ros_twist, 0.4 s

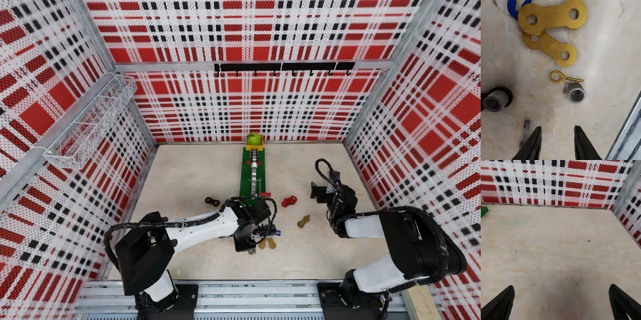R 394 -314 99, 94 -8 -34, -6 -100 7, 93. L 164 40 64, 0 -10 -100, -99 -16 1, 31. Camera -50 52 806, 64 0 -77, -1 -100 -1

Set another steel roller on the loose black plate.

right_twist: {linear: {x: 0.000, y: 0.000, z: 0.000}, angular: {x: 0.00, y: 0.00, z: 0.00}}
right_gripper: {position: 0.093}
left_twist: {linear: {x: -0.029, y: -0.005, z: -0.033}, angular: {x: -0.07, y: -0.01, z: -0.02}}
left_gripper: {position: 0.031}
